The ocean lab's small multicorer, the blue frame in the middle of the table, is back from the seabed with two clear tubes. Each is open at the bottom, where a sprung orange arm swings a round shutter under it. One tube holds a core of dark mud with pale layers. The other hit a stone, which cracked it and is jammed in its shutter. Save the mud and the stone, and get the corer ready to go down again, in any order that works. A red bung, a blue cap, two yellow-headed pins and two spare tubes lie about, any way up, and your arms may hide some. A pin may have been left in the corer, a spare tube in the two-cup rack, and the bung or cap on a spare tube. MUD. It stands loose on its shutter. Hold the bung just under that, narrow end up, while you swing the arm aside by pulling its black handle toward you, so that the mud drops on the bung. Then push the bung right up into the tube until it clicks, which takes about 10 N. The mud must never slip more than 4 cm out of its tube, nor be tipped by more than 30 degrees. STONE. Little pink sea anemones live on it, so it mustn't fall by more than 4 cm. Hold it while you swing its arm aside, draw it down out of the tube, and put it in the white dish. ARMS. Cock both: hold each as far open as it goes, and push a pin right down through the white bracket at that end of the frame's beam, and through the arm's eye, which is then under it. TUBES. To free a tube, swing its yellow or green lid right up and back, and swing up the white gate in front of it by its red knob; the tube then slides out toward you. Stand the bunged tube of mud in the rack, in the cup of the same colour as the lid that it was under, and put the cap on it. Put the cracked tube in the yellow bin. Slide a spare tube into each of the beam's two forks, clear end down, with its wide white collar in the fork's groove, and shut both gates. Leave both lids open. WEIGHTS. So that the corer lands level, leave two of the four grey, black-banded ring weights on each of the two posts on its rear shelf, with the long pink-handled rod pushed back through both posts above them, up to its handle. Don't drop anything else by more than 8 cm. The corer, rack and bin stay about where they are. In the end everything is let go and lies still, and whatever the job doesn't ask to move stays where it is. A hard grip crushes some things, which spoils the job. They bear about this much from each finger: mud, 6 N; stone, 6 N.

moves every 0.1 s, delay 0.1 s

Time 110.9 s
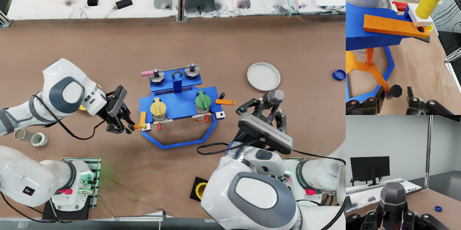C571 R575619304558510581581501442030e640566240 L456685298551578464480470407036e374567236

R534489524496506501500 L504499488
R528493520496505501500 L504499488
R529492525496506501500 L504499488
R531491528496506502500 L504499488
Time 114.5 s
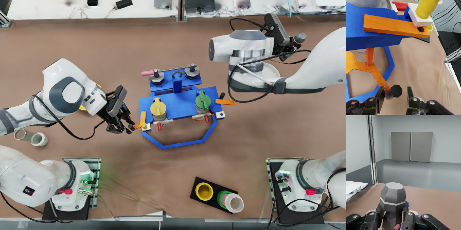C571 R620646369596519520520499402030e619573278 L456685298551578464480470407036e374567236

R499542519500510504500 L504499488
R498535515500509504500 L504499488
R498536515500509504500 L504499488
R498535513501509504500 L504499488
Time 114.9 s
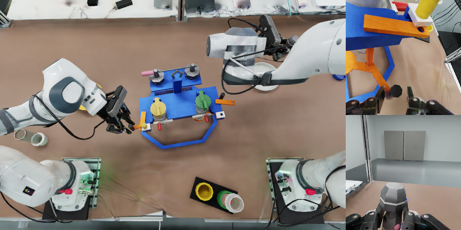C571 R620655373597519513513499401030e614579286 L456685298551578464480470407036e374567236

R498533512501509504500 L504499488
R498527509501507504500 L504499488
R498524507501507504500 L504499488
R498521505501506504500 L504499488
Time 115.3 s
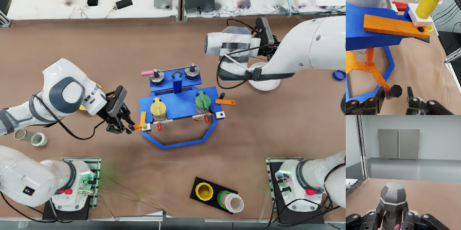C571 R620663377598520508508499400030e611584292 L456685298551578464480470407036e374567236

R498519504500506504500 L504499488
R499517503500505503500 L504499488
R499517503500505503500 L504499488
R499516502501505503500 L504499488
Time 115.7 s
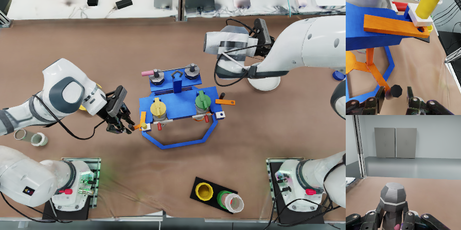C571 R620666378598521505505499400030e610586295 L456685298551578464480470407036e374567236

R499516502501505503500 L504499488
R499515502501505503500 L504499488
R499512501501504503500 L504499488
R499510500501504503500 L504499488
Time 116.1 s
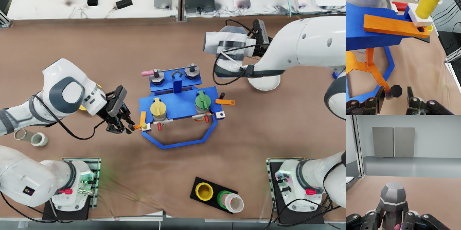C571 R620669379598521503503499400030e609588296 L456685298551578464480470407036e374567236

R499508499500503503500 L504499488
R500506498500503503500 L504499488
R500506498500503502500 L504499488
R500506498500503502500 L504499488
R500506498500503502500 L504499488
R500506498500503502500 L504499488
R500505498500503503500 L504499488
